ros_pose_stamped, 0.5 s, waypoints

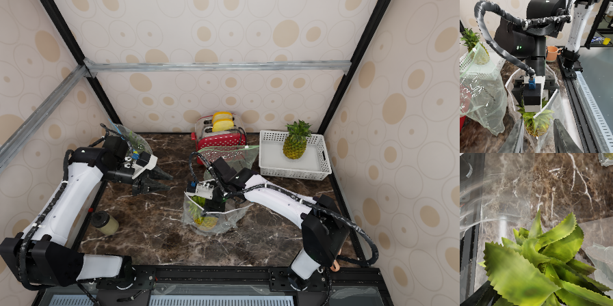R 218 28 167, 0 58 -81, 100 -5 -3, 76. L 217 132 323, -2 -93 -37, -100 3 -1, 32. Camera -121 -71 878, 64 1 -77, 1 -100 -1
right_pose: {position: {x: 0.2184, y: 0.0278, z: 0.1668}, orientation: {x: -0.693, y: -0.652, z: -0.211, w: 0.223}}
right_gripper: {position: 0.0758}
left_pose: {position: {x: 0.2173, y: 0.1325, z: 0.3234}, orientation: {x: 0.576, y: -0.595, z: 0.393, w: 0.401}}
left_gripper: {position: 0.0323}

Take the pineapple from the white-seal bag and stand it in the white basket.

right_pose: {position: {x: 0.2205, y: 0.0309, z: 0.1820}, orientation: {x: -0.683, y: -0.649, z: -0.235, w: 0.239}}
right_gripper: {position: 0.0767}
left_pose: {position: {x: 0.2174, y: 0.1325, z: 0.3233}, orientation: {x: 0.576, y: -0.595, z: 0.393, w: 0.401}}
left_gripper: {position: 0.0335}
